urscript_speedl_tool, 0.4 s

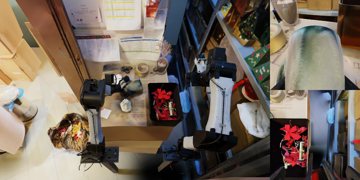R 307 612 457, 0 89 46, 100 -1 2, 95. L -20 880 603, 88 36 30, 31 3 -95, 78. Camera 921, 0 83 55, 100 0 0

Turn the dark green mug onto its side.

speedl(in_tool([0.000, 0.000, 0.000, 0.00, 0.00, 0.00]), a=5) # right
rq_move(0) # right
speedl(in_tool([-0.001, 0.000, -0.003, 0.01, 0.00, 0.00]), a=5) # left
rq_move(0) # left
